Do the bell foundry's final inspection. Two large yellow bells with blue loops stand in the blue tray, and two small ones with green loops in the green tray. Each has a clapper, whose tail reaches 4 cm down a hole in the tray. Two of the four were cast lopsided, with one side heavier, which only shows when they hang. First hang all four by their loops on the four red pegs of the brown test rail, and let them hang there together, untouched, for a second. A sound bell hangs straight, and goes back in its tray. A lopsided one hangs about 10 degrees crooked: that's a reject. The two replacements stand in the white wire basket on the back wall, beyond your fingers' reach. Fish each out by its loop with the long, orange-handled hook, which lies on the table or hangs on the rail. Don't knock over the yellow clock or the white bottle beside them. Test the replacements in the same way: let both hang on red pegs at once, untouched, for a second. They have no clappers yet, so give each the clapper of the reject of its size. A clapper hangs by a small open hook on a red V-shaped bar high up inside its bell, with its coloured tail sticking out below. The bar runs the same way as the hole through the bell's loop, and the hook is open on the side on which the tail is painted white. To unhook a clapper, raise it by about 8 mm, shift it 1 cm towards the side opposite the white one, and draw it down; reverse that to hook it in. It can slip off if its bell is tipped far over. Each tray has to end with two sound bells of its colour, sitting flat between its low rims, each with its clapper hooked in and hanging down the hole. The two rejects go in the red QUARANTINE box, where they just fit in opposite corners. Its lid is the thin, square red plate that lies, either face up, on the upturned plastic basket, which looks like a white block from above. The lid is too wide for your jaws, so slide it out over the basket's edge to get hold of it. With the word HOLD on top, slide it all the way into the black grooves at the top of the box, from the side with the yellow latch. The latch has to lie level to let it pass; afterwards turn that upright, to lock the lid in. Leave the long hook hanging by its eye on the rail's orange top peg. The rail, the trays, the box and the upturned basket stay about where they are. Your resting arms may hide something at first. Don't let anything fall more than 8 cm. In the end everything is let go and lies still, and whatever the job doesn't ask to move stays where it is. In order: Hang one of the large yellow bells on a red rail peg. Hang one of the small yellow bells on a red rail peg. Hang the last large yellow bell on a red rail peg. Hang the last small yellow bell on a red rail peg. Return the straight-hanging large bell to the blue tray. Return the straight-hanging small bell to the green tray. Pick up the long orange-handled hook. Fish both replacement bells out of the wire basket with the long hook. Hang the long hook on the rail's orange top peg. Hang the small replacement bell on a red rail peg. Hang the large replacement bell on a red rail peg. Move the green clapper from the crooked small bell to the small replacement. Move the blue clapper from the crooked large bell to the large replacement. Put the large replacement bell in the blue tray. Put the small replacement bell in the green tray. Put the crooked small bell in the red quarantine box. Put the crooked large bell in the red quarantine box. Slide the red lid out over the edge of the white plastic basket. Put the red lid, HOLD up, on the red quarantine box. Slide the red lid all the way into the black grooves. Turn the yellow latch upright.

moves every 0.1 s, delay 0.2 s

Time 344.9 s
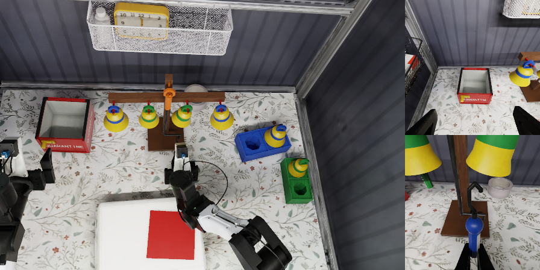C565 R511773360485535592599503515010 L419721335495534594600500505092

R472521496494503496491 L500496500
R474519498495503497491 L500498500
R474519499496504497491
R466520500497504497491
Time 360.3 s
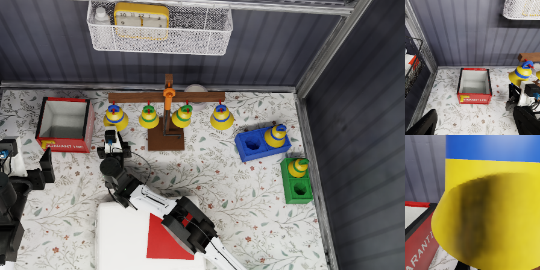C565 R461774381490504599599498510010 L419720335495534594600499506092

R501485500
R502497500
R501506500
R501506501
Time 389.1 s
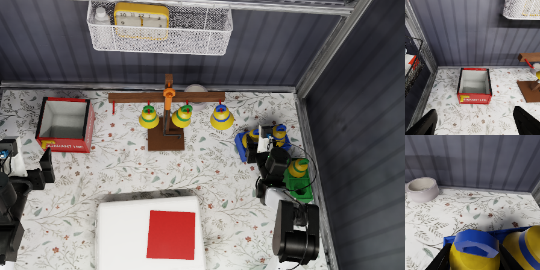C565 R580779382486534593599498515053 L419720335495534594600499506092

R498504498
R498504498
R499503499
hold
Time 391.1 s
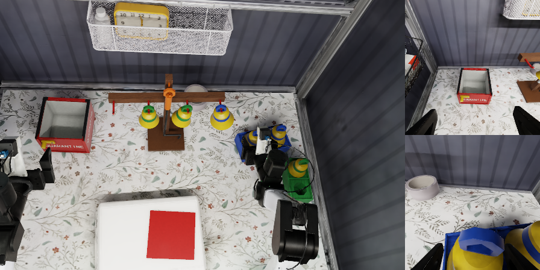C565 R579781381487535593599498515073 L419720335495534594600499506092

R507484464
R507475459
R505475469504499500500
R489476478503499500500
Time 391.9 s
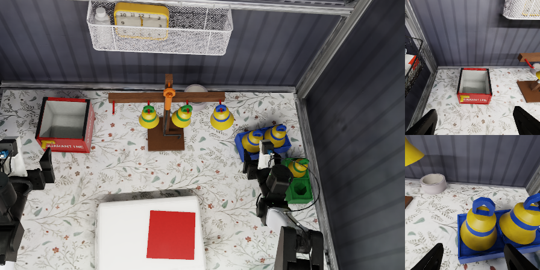C565 R574773366485535593598497517073 L419720335495534594600499506092

R468484498499508502500
R480486500500508502500
R481479503502509502500
R479475505503509502500
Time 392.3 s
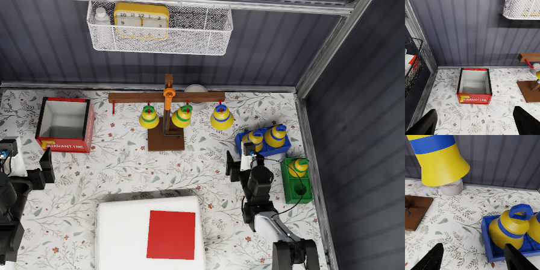C565 R560771363485537592598497517073 L419720335495534594600499506092

R470471505504509502500
R477473505504507502500
R480474504504509502500
R480476504503510502500
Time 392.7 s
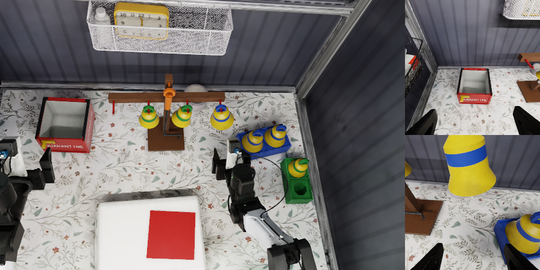C565 R548767363487536592599497515073 L419720335495534594600499506092

R471474504503509502500
R477479504502507502500
R480484504501508502500
R479488504500509501500
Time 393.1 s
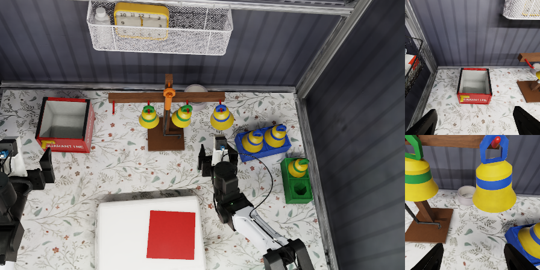C565 R537760363489533594599498512073 L419720335495534594600499506092

R469485504500509501500
R475485503501507502500
R478484503501508502500
R479485503500509501500
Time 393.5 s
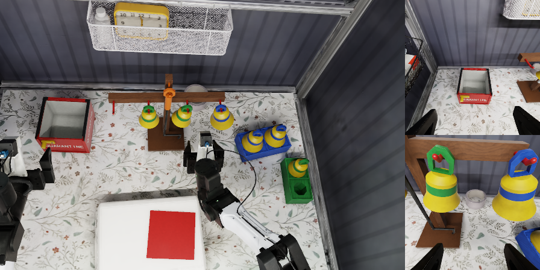C565 R526757364492534594600498509073 L419720335495534594600499506092

R471483504500509501500
R475486502501507501500
R478487501501508501500
R478488503500509501500
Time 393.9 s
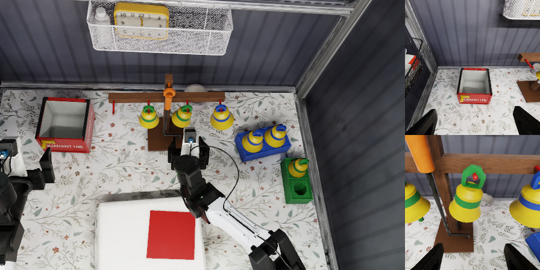C565 R515752364494533594600499506073 L419720335495534594600499506092

R469484504500509501500
R476485502501507501500
R478487500500507501500
R482490501500508500500
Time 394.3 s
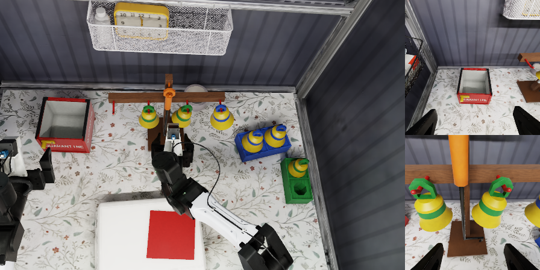C565 R504748364497533594600500503073 L419720335495534594600499506092

R477488502500508500500
R478490500500506500500
R488493500500506500500
R494494501500506500500
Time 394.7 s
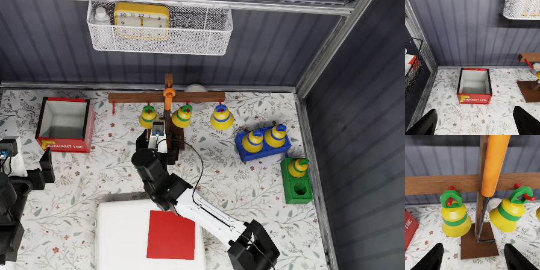C565 R495745364500533594600501500073 L419720335495534594600499506092

R496495502500506500500
R494494501501505500500
R494494500501504500500
R494494500501504500500
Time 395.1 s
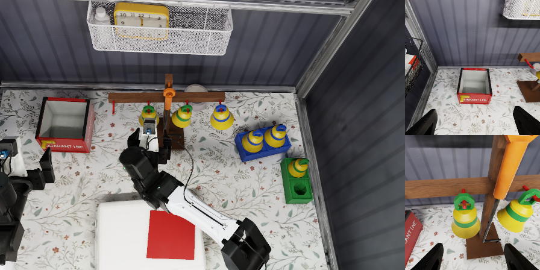C565 R491744365503533594600500497073 L419720335495534594600499506092

R495494501501504500500
R495494501501504500500
R496495500501504500500
R499496500501504500500
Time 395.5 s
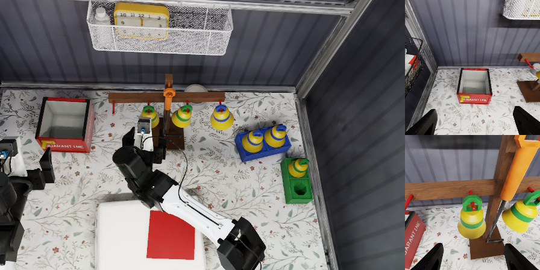C565 R489743364503533594600500497073 L419720335495534594600499506092

R501496501501504500500
R503497501501504500500
R503496501501503501500
R503496501501503501500
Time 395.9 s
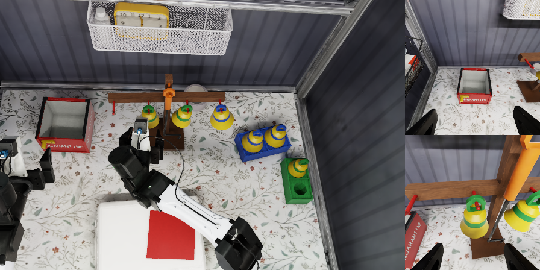C565 R487743364504533594600500496073 L419720335495534594600499506092

R503496501501503501500
R502496501
R502498501
hold
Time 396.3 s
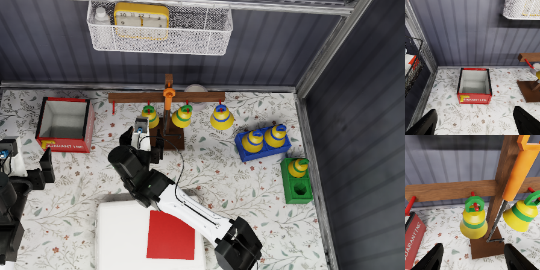C565 R488742364505533594600501494073 L419720335495534594600499506092

hold
hold
hold
hold
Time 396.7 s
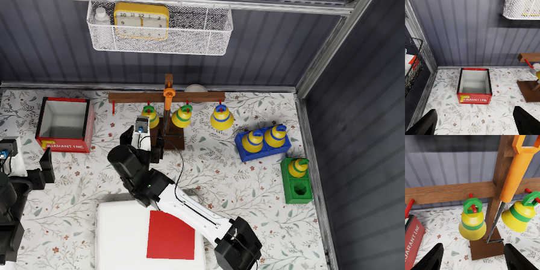C565 R488742364507533594600501493073 L419720335495534594600499506092

hold
R502506513
R505512526499501500500
R505517537
R506517541
R503512533
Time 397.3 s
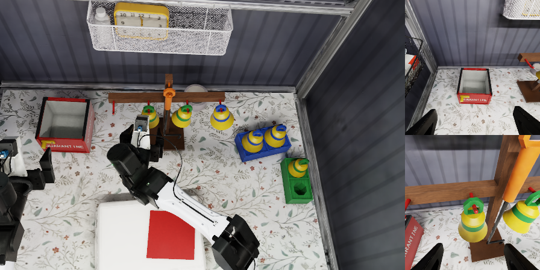C565 R489746370509533594600500490073 L419720335495534594600499506092

R498505527500497502500
R495500522501496503500
R494499520501496503500
R497501515501496502500
